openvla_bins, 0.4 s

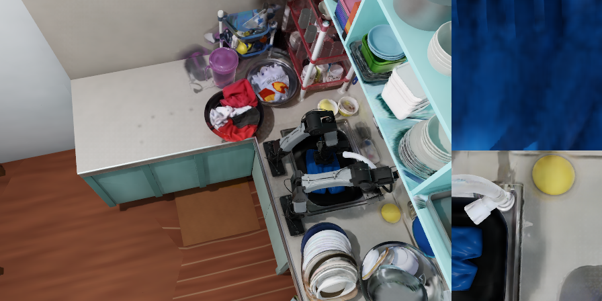R 606 159 1586, 46 27 84, 25 87 -42, 92. L 519 71 2095, 0 47 88, 100 -4 2, 43. Camera 1964, 0 -43 -90

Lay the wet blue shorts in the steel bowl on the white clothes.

128 128 128 128 128 128 255 128 130 132 128 128 128 116
